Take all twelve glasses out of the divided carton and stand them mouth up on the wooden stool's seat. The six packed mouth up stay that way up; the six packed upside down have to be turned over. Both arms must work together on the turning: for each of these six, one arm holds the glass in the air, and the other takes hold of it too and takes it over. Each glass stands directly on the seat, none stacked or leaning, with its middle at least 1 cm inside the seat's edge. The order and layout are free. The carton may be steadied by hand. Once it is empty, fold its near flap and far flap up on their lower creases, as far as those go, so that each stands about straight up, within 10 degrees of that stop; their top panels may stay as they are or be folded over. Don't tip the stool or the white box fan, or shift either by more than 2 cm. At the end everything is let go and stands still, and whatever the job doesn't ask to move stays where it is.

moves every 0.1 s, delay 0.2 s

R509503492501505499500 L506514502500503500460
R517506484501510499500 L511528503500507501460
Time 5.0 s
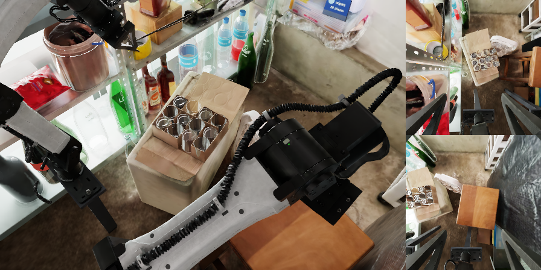C556 R549631316533588534570501429094 L453635412534589531570498429094

R518505484501510498500 L512527503501507500460
R521502483502512496500 L516523505504510498463
R524501482503513495500 L520521507506511496473
R528502478504516495500 L522528507506513496491
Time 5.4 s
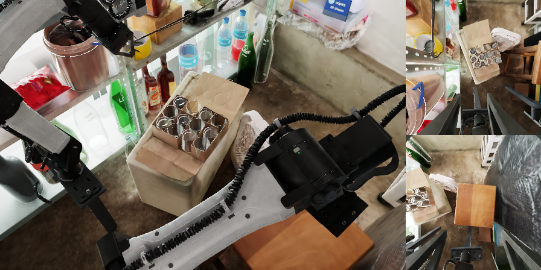C556 R553634312534589530565501424094 L454645412531592525568497427036

R523499483503513495500 L520518505505512496500
R523498484503513494500 L521517506506512495500
R525499483503513494500 L524520508506513494500
R529503477503516494500 L525532506504515496500
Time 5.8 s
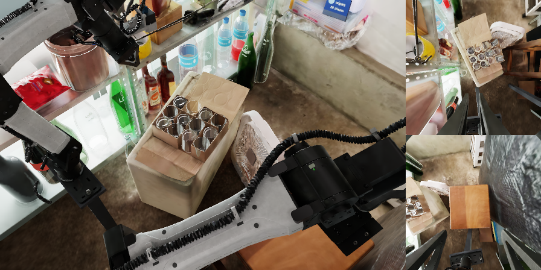C556 R559636305539588526554502416094 L457656413531592523562498422018

R524501483503513494500 L521523505503512496500
R521500487503511495500 L524523507503513496500
R520498488502510495500 L525527508503513496500
R522499486502511495500 L526536506502515496500
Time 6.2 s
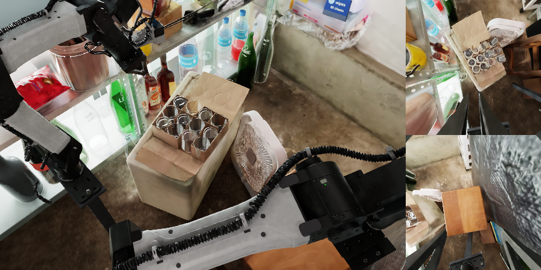C556 R565638299544587522543501410094 L461665414534592521555499416018

R518501489502509496500 L522528504502512497500
R514502493501506497500 L523526505503513496500
R509500497501504498500 L525526507503513495500
R508498498501503498500 L526535506502515496500
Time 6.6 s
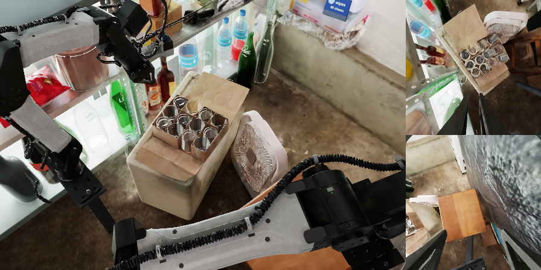C556 R569638296548586520536502407094 L465677415535592518547499412018

R507499498501503498500 L522529504501512497500
R507498498501502498500 L521528503502512496500
R506498499 L522528504503512495500
R504499499 L522537504502512496500
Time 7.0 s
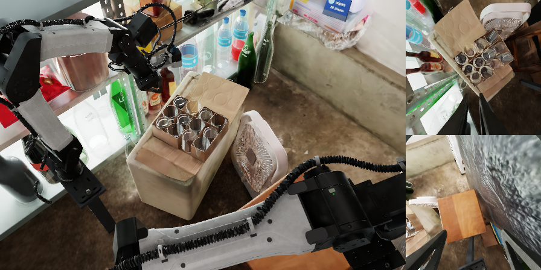C556 R570639295549585519534502406094 L469687417536592514539499408018

L519530502501511497500
L516530501501509496500
L515527502502508495500
L514530500502507495500
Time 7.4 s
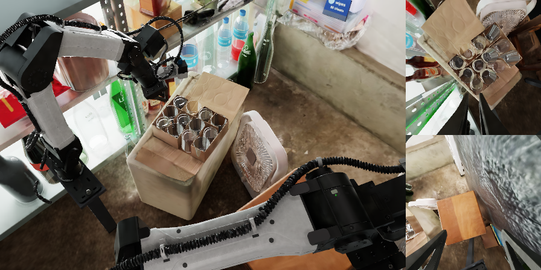C556 R571638295550584519533502406094 L472699418537592512532499405018

L512529499501507496500
L512518499501506496500
L512513501501505496500
L511512499501504496500
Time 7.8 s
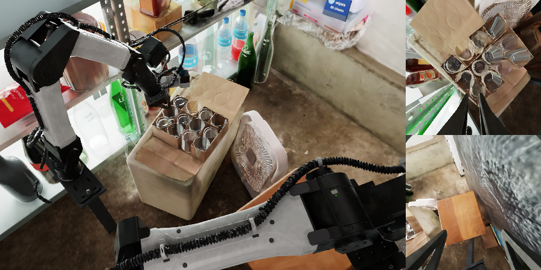C556 R571638295550584519533502406094 L473708418537592511529500404018

L508514497500504497500
L506514495499504497500
L506512496499504497500
L507510496499504497500
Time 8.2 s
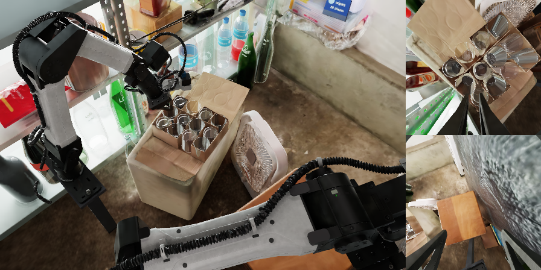C556 R571638295550584519533502406094 L475712419539591512528501404018

L506511496499504497500
L506511496499504498500
L505508495499504498500
L505505495499504498500
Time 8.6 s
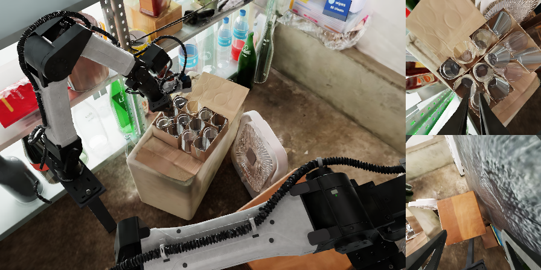C556 R571638295550584519533502406094 L475715419539591513528501404018

L505503495499504498500
L504503494499504498500
L504503494498504498500
L503503494498503499500
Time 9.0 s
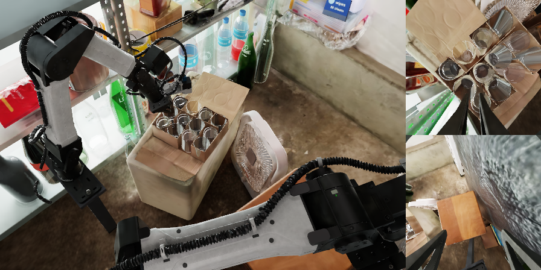C556 R571638295550584519533502406094 L475716419540591513528502404018

L503502496
L502501497
hold
hold
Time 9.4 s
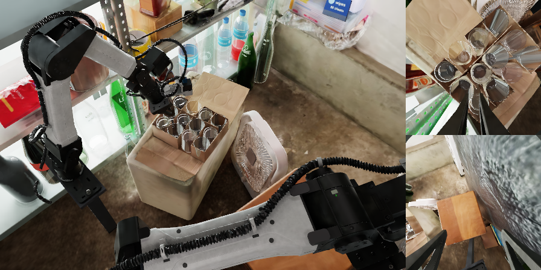C556 R571638295550584519533502406094 L476716418541591511525500403018

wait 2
L499504502
L499509503500501500500
L499512503
L498513504
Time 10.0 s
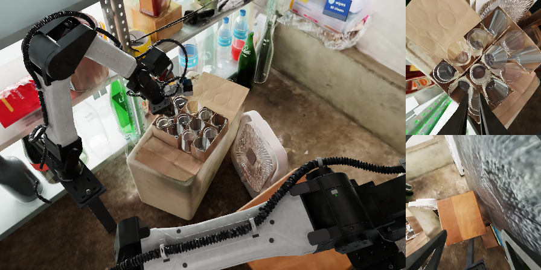C556 R571638295550584519533502406094 L476717418541591510525499403018

L498512504
L499510504
L499509504
L499508504
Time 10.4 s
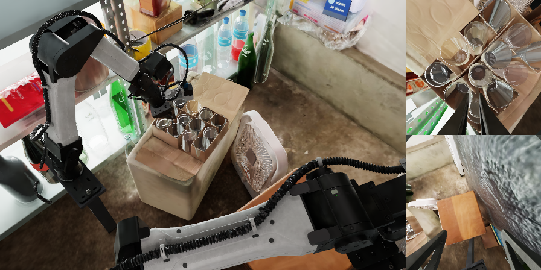C556 R571638295550584519533502406094 L476721417541591508523499403018

L499508504
L498509504
L498507503
L498504503
